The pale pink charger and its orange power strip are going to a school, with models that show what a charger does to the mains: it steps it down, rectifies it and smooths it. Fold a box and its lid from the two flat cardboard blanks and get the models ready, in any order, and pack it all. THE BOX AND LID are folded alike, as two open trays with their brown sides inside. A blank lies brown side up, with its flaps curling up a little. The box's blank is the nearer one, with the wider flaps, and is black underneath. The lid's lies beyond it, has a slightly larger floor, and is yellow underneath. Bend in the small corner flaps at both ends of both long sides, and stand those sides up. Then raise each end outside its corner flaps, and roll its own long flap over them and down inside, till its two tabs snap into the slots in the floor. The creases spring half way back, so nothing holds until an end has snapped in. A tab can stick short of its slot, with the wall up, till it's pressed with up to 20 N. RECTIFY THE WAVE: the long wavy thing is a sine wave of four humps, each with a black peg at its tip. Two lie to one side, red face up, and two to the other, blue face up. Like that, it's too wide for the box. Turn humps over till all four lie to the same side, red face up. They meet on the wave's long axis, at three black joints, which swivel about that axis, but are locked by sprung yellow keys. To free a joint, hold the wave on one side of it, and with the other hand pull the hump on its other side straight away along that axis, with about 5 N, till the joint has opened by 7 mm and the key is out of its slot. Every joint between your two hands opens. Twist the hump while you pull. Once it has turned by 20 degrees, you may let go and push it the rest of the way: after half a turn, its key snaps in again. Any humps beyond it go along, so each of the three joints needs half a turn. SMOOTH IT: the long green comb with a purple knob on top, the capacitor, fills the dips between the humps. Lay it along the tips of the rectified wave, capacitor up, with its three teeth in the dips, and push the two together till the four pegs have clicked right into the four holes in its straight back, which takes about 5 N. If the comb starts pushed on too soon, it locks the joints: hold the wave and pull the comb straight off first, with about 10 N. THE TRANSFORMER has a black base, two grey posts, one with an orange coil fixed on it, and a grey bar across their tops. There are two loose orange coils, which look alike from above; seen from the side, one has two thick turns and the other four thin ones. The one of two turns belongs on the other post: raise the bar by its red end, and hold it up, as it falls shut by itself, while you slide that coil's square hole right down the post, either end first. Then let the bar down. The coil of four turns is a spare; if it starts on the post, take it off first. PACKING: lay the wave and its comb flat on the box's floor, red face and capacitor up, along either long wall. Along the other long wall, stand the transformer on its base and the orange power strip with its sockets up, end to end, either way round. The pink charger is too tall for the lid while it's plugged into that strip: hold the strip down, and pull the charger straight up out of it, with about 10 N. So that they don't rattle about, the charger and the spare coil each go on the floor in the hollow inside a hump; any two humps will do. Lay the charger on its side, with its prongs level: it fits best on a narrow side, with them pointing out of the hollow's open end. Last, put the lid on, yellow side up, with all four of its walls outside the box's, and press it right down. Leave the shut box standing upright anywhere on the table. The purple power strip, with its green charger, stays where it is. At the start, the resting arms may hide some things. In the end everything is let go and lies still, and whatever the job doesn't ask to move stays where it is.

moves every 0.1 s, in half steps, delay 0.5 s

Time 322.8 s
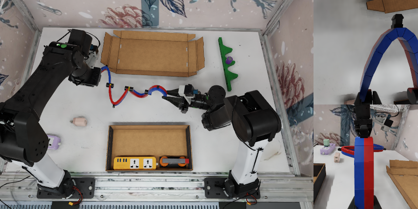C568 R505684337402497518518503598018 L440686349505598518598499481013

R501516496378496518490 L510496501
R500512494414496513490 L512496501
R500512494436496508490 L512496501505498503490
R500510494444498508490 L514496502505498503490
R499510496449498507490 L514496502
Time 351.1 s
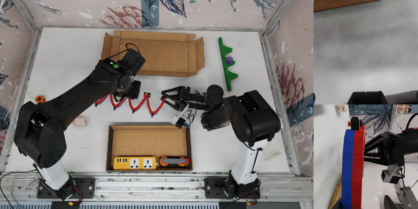C568 R504686336401500517500400499048 L474692342504597524598501480026

R556504473498494500500 L503492503
R566504467498492500500 L501492502
R573502463492492500500 L508512525505488497490
R573500463487492501500 L515532545507478496490
R560502466485494500500 L516536552510476494490
R534504472444494508500 L521536561514472493490
R507504473410492514500 L524524566517470492490
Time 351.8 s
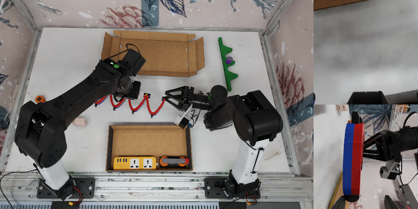C568 R510686336402500518500400500049 L473693341503597524598502479026

R496506476412492514500 L521512561517474492490
R497506481399494515500 L519514556517476492490
R496508483393496516500 L514510549514478493490
R496510483393496516500 L512508549514480493490
R496510484395496516500 L510506540512484493490
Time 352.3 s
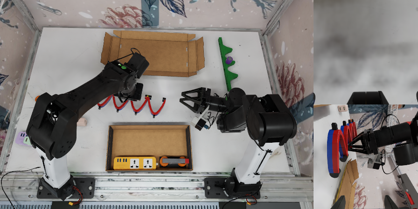C568 R523686334402499519503401511049 L475703344499598520599504485026

R498510485401496514500 L506502533512486495490
R498510485410496512500 L503498528512488495490
R498512485418496512500 L502500525511488497490
R496510484432496509500 L500500523509488496490
R496510484414498513500 L501504519509490496490
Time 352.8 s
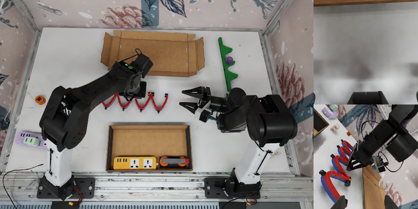C568 R523685334402499517512422561049 L477711349498598521600503493026

R496510484395498516500 L502506517507492496490
R498510485399498515500 L502506515507492496490
R497510487427498510500 L501504513507492496490
R497512487455498505500 L499500512507492496490
R497512487475498502500 L499496512507492496490
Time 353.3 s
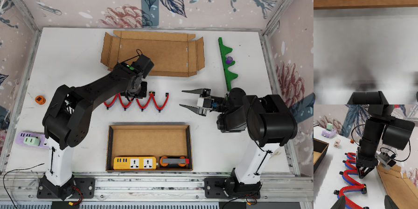C568 R523685333401499517516459590049 L478713350498598522600503495026

R497512487483498502500 L501494513507492496490
R497512487485498500500 L499494512507492498490
R497512487490498499500 L499494512505492497490
R497512487492498500500 L499494510505492497490
R495512486492498500500 L499494512505492497490
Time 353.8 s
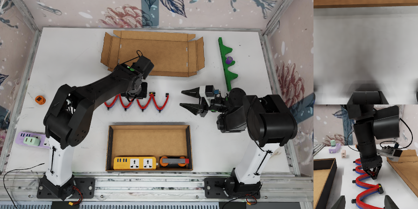C568 R523685333401499517517500599049 L478715351499597523600502495026

R495512486492498500500 L501494513507492496490
R497512487492498498500 L501494513507492496490
R497514487492498498500 L501494513507492496490
R497514487492498498500 L499494510505492497490
R497510487 L499494510505492497490
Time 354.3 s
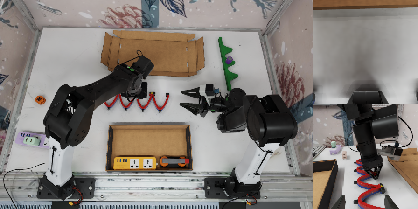C568 R523685333401499517517503598049 L478715351499597523600502495026

R497510487 L499494510505492497490
R511510507493514494500 L499494512507492498521
R524512527490530489500 L501494513507492498521
R531512533485536488500 L496464507504492499518
R535520534478538488500 L492436498500494500500
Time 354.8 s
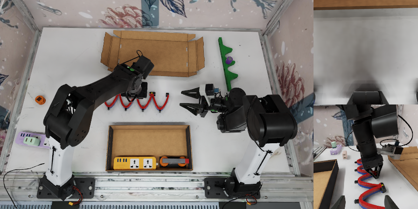C568 R523685333401499517517505598049 L478715351499597523600502495026

R534530527472536489500 L489408495500494502500
R533534525470534490500 L495384505505494497500
R533530523470534490500 L498372510510492494500
R534528521471532491500 L499372510512492495500
R533526523471532491500 L465406508514484495500
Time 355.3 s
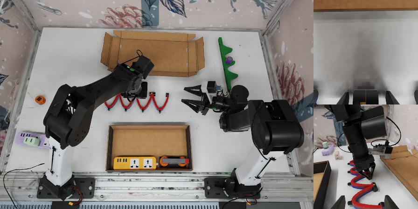C568 R525683337404502528528505596049 L478714351499597523600502496045

R535524524471532491500 L430440501515476498500
R535522525471534491500 L403464498516468500500
R536518528471534491500 L397470500518466503500
R538514530473534491500 L405470507520466501500
R540514531473534491500 L410468504523468500500
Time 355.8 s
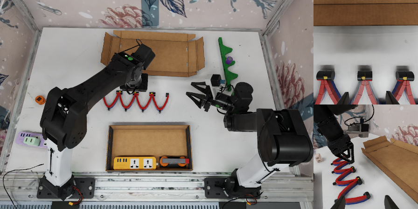C568 R531684344412511546547516587049 L479699352499597524600502496045

R530516520479526495500 L438466509521476499500
R529516518479526495500 L436466506521476499500
R529516518477526494500 L431468505519476499500
R531508523477528492500 L412472498518472501500
R533502525479530493500 L403470500520468501505
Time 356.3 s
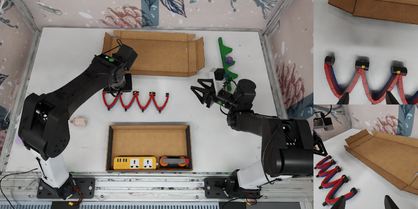C568 R537685350423522560564524573049 L462697349492596526599505511045

R533506523477530492500 L405470500520468501505
R530512518475530492500 L407470499520470501500
R530512518475530492500 L407472499520472503500
R532512519475532492500 L405472498522472504500
R530510518475530492500 L407472499521474505500
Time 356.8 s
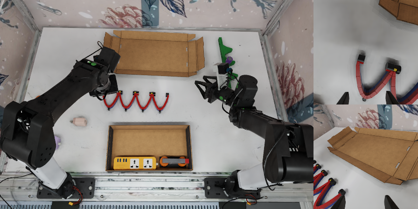C568 R543685355435531569576529558049 L447696347487595528597506525046

R530514518473530491500 L405472498519474505500
R531520516473530491500 L405472498519474505500
R530526514471530491500 L405474498519474505500
R530530512471530493500 L406474496519474505500
R530530514469530492500 L406474496521476507500
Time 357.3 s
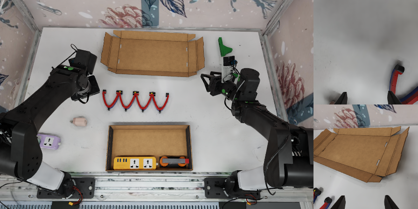C568 R550685361451542576587532539049 L428695344480593530591506542050

R531532514469530492500 L406474496521476507500
R530532512470530490500 L406472496521476507506
R530532510470530490500 L405472498521476507506
R529532507470530490500 L407472499521476507500
R536532511466534489500 L414490498517478506500
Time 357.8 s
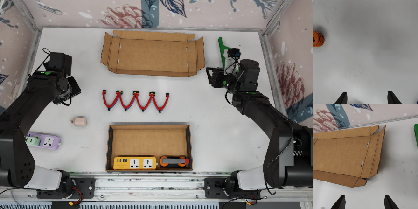C568 R556684366467552579593532518049 L410694342473591531582505557050

R540532512464540489500 L419508500515480506500
R544532513460542488500 L440528499512486503500
R547534510458544487500 L459546500508492502500
R548538504456546487500 L480534505506498501500
R550540498455546484500 L489514512508500502500
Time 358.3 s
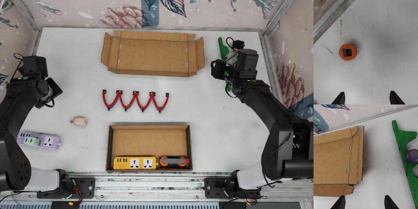C568 R562684371484563576595530496049 L392694339466589530571503570055

R549540494453546484500 L492492516510500502500
R550538490451546483500 L492490515510498502500
R550534490453546484500 L494492509508498500500
R551534488453544484500 L494492509508498500500
R542540490460536486500 L494492509508498500500
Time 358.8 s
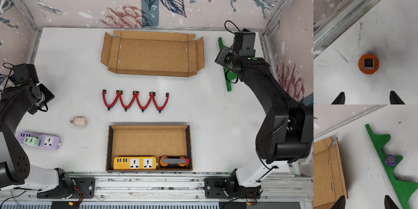C568 R570683380506575566592522467049 L383701336463589528566504575055

R534544490468528490500 L494492509508498502500
R525548484471520491500 L494492507508498502500
R515548481477510492500 L494492507508498502500
R509548480481504493500 L494492507506498501500
R505548479485502494500 L495492505506498501500
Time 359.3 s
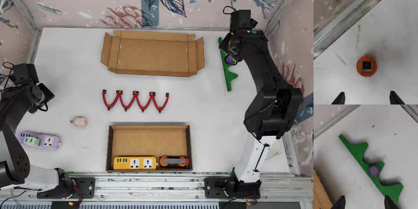C568 R578682388526584548580510440049 L383701337463588529566503575055

R503550480485500494500 L495494505506498501500
R503552482487500495500 L495494505506498501500
R501548488489498495500 L495494505506498501500
R501546490491498496500 L495494505506498501500
R501540490491498496500 L495494505506498501500
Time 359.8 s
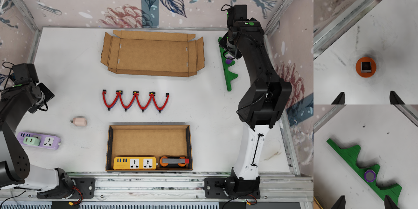C568 R580685390531586540574505433049 L383701338463588530566503575055

R501536490491498496500 L495494503506498501500
R501530488491498496500 L495494503
R501530488489498495500 L496494501
R502530484489498495500 L498492501
R502528484489498495500 L498492501
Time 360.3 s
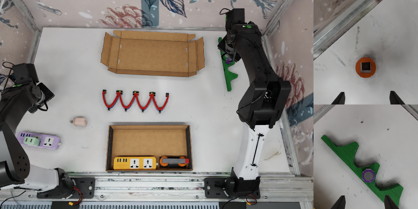C568 R580690389531587538573504432049 L383701338462588530566503575055

R502530484489498495500 L498492501
R502528484489498495500 L498492501
R502528484489498495500 L498492501
R502528484489498495500 L498492501
R502528484489498495500 L498492501
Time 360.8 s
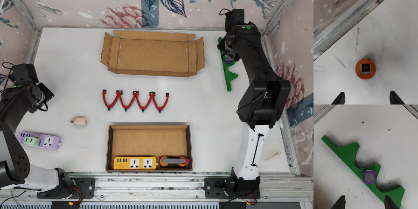C568 R580690390531587539573505432049 L382701338462587531566502575055

R502528484489498495500 L500492502
R502528484489498495500 L500492502
R502528484489498495500 L500494502
R502524486489498495500 L500494502
R501516490491498496500 L500494502
R502514492492500498500 L500494500
R502512492492500498500 L500494500
R501510494494498499500 L500494500
R499506496
R501504496
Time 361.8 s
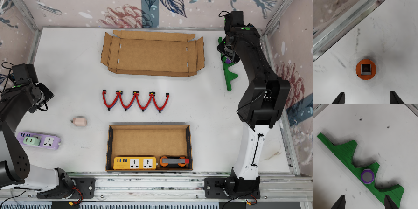C568 R581692389531587538573503432049 L382701338462587531566502575055

R499504496
R506524501
R509540506
R512548509
R514552512
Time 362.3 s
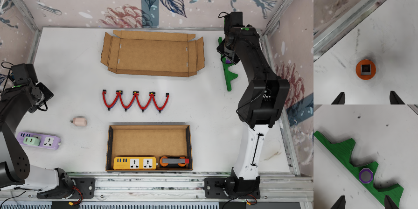C568 R581693388532588536573502432049 L382700338462587532566502575055

R516544510
R514536510
R510528509
R508526508
R509526506
R509528506
R511528505
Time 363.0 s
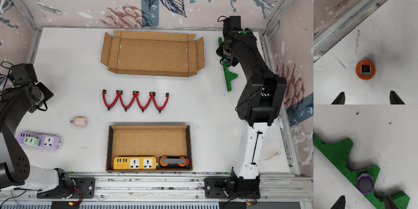C568 R582700390532588535573501432049 L382700338462587532566501575055

R509526504
R505520503
R504516501
R502512500
R502512500
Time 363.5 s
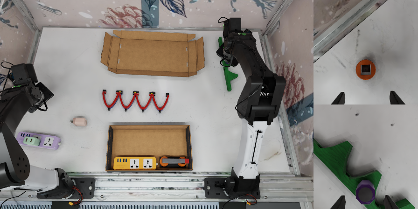C568 R584703391532587536573501432049 L382700338462587532566501575055

R500512498
R502512499
R502512499
R500512498
R500512498
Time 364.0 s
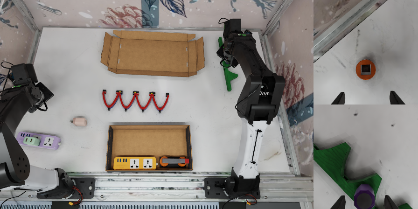C568 R584704392533587536574501432049 L382700338462587532566501575055

R500512498
R502512499
R500512498
R500512498
R500512498
R500512498
R500512498
R500512498
R500510498
R500508498
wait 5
R500498500500502500460
R500498500500502500460
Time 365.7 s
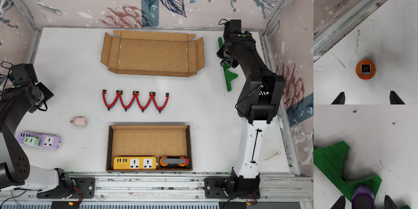C568 R585706392532588535574500433049 L382700338462587532566501575055

R500498500500502500469
R500498500498502500476
R500498500498502500476
R500498500500502500476
R499462487498502500490
R498426477496502499490
R498396468
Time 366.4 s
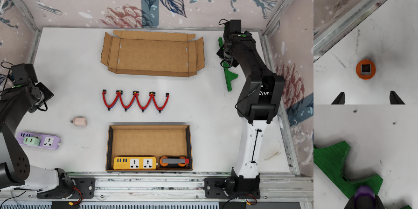C568 R585706392532588535574500433024 L382700338462587532566501575055

R496368468
R494348476
R492330482511500499490
R493360486513500499490
R475384475511492499490
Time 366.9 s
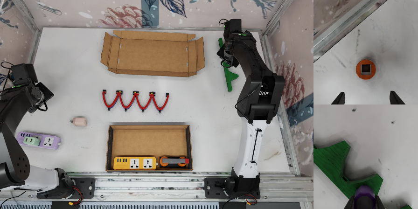C568 R585705390532589533574498433024 L382700338462587532566501575055

R455406466508482500490
R431422464510472501490
R409430462514464502490
R408434472518464503490
R410438479520464503490
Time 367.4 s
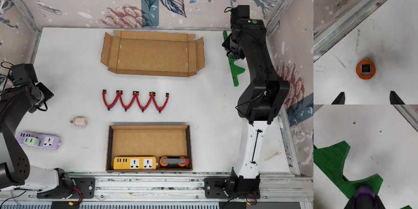C568 R585688388532589532574498433024 L382700338462587532566501575055

R416440481520466501490
R416446474518466503490
R412446471518464503490
R410446471518464503490
R413446469518464503490
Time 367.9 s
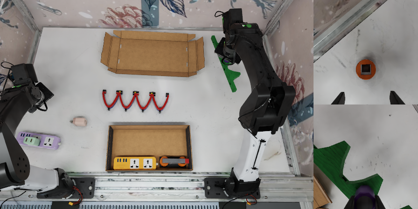C568 R572684379525591534584496446024 L382700338462587532566501575055

R411448469517464504490
R411450467515464504490
R413450467515466506490
R411450467515466506490
R412452465515464506490
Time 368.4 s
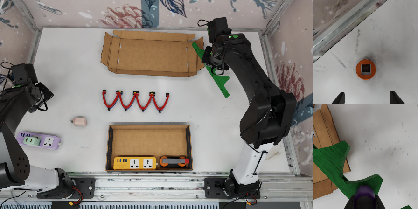C568 R557684371517591539594497466024 L382700338462587532566501575055

R412452463515464506490
R412454463515464506490
R411454463515464508490
R412454463515466508490
R411454463513466507490
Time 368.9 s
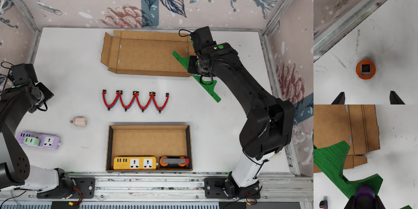C568 R541683363508591542599498487024 L382700338462587532566501575055

R411454461512466509490
R413454461512466509490
R413456461512464509490
R411458463512464509490
R408460464512464509490
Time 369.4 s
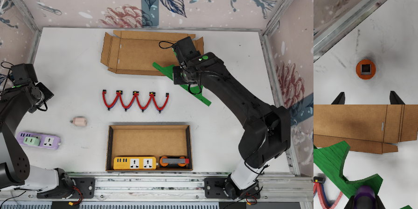C568 R524683354498591542599498510024 L382700338462587532566501575055

R406460464510464509490
R404460463510464511490
R404460465510464511490
R402466464510466511490
R402472464508466510490
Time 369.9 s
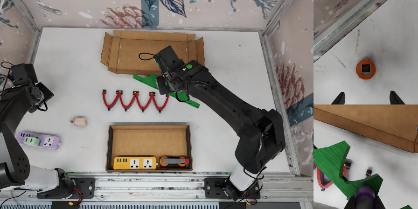C568 R507683345487591540594498534024 L382700338462587532566501575055

R410472471508470510490
R414482474509470513490
R416490474509472513490
R425508477509476513490
R435524479508480510490
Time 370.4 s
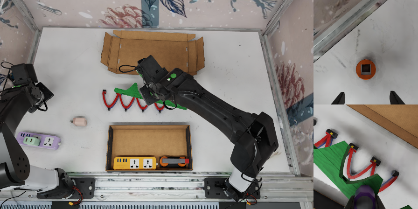C568 R493682337478590538586499552024 L382700338462587532566501575055

R455516489506486510490
R470518494506492508490
R479516501508496510490
R482518499508498510490
R481504501506498510490
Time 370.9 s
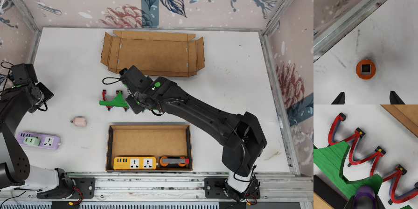C568 R480686331471589534576500565024 L382700338462587532566501575055

R479496503508498510490
R478494505508498508490
R483500502506498508490
R485502500505498505490
R488502499505498505490
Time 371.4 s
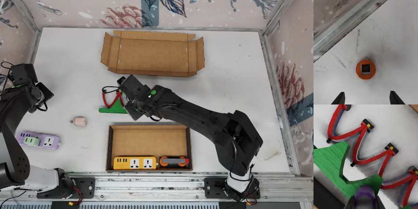C568 R479695329471590532574500567024 L382700338462587532566501575055

R487500501505498505490
R487500501505500505490
R485496500507500506490
R485490502507500506490
R485486502507498506490
